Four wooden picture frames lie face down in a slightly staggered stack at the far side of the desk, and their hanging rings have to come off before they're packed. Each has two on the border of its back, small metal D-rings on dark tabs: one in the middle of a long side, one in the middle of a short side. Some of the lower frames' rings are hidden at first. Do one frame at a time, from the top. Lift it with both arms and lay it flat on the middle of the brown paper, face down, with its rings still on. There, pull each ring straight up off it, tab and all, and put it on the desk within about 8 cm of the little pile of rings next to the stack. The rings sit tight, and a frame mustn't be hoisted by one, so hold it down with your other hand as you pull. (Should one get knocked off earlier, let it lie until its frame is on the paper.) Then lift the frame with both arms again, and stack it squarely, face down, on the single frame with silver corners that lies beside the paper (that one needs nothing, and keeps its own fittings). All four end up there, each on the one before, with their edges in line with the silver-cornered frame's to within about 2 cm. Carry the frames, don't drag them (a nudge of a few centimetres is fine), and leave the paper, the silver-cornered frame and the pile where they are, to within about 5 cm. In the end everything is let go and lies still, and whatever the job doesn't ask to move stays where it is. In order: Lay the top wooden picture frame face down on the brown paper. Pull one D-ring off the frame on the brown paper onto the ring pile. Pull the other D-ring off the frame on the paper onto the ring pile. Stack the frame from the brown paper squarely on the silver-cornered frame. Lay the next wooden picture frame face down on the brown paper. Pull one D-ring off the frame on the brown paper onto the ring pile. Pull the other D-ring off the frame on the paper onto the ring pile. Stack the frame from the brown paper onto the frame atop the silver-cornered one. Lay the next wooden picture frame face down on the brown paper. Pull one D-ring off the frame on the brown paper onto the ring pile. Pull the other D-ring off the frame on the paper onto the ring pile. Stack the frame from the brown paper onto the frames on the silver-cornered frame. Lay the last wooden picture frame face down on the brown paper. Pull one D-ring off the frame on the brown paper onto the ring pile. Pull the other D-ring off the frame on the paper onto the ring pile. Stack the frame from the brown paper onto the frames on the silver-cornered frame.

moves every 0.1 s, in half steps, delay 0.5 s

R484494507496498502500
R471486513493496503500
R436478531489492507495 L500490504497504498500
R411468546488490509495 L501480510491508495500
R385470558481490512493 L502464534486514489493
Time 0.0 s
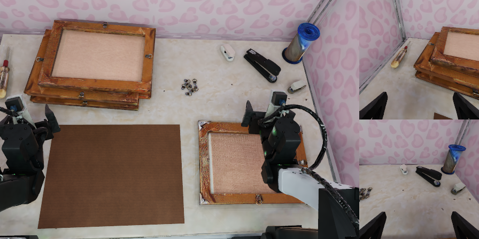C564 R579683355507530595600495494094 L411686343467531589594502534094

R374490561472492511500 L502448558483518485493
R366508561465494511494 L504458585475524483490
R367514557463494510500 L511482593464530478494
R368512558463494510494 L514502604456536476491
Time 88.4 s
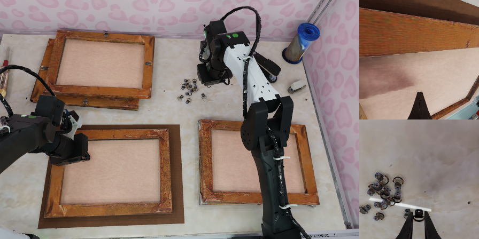C564 R543707386497599515596499527017 L452708316542591503590458513000

R496520491493498503500 L458560427469496528500
R499530483490500501514 L458560427469496528500
R501540475486500501511 L457560429471496529500
R500540474486500501507 L457560429471496529500
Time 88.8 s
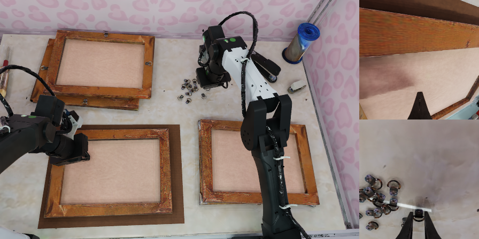C564 R543713385497599513596499528017 L452708316542591503590458513000

R495540474486498501500 L457560429471496529500
R495540474486498501500 L458560427471496529500
R495540474486498501500 L458560427469496528500
R495540474486498501500 L458560427469496528500
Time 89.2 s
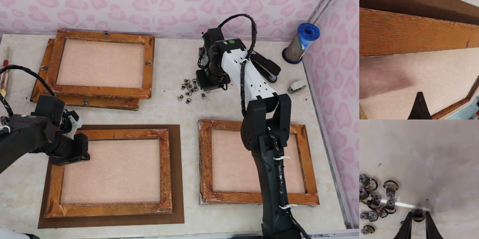C564 R544714385498599513596499528024 L452708316542591503590458513000

R495540474486498501500 L458560427469496528500
R495540474486498501500 L458560427471496529500
R495540474486498501500 L457560429471496529500
R498512487493500500500 L470546442476496520500
R500484500500500500500 L480532455483496513500
R500458500 L492518467487496506500
R498434499502500501500 L503504480494496499500
R498422496503500502500 L501504479493496500500
R501430487501502503500 L501506479493498500500
R487416459501512505513 L499506478493498500500
R473386444507520511513 L501506479493498500500
R445386403514528516520 L501496479493498500500
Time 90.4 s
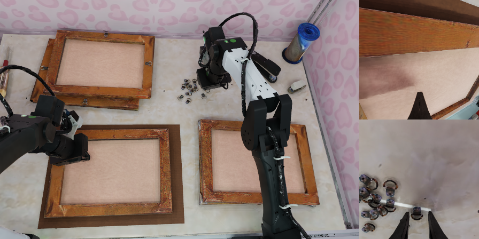C564 R544712386497599514596499527028 L452708316542591503590458513000

R418396382525532520513 L499488478493498500500
R401428367529536522519 L496472479500498504515
R395452377532538524512 L493458481508496510515
R399468389532542524518 L474454482520496517537
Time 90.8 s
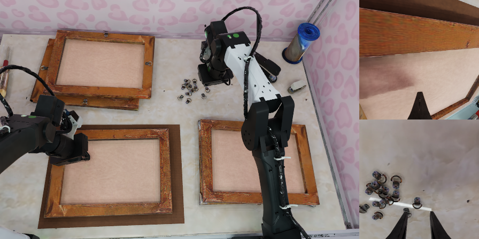C564 R544706383498599513597499525036 L452708316542591503590458513000

R405472390532546524512 L453462478528494527527
R408476390531548526519 L429488466528494531538
R409480388531548526513 L416508465527494533525
R422498401529548525509 L413514473525496532530
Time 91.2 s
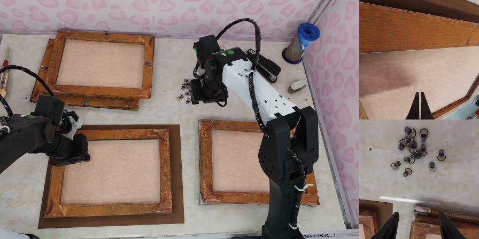C564 R533695358495599516599502515060 L452707316542591503590458513009

R432516416528548524500 L423512481526498530517
R452522447524544522500 L440510487522500525517
R466518472521538520500 L452510490519500523509
R479500499517530518500 L467510492511500516505
